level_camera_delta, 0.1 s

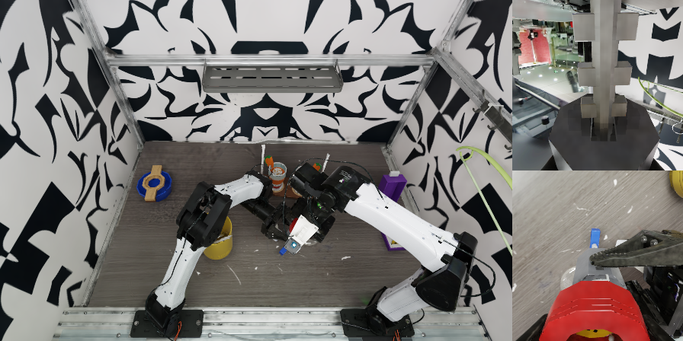R 137 675 352, -18 98 11, -79 -21 58, 64. L 123 727 361, 78 6 -63, 63 0 78, 48. Camera 883, 1 77 64, 100 -1 0

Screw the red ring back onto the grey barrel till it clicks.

R498507502498497498488 L500500500500500500457
